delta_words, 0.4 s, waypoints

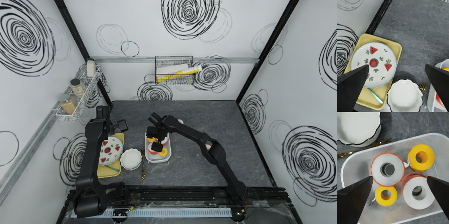R -76 786 420, -36 93 5, 14 0 99, 84. L -314 656 409, -21 85 48, 91 -1 42, 85. Camera 896, 0 77 64, 100 0 0

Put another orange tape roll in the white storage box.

R right 9 up 9 away 11 cw 2 tipleft 1 open 1 L right 0 close 1
